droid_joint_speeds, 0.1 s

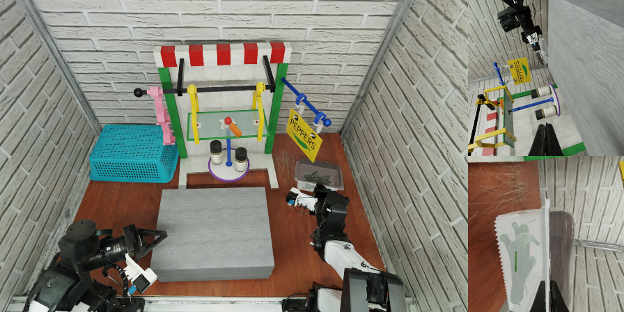R joints -7 68 17 34 0 -90, 352 -350 153, 95 -12 -30, 30 -4 95, 5. L joints -20 19 25 -26 42 110, 145 131 239, 43 -87 -25, -1 28 -96, 0. Camera -115 -57 903, 62 0 -78, 0 -100 1

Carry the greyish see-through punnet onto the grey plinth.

[0.08, -0.23, -0.02, -0.24, 0.09, 0.03, 0.97, 0.07, 0.01, 0.01, -0.02, 0.06, 0.02, 1.00]
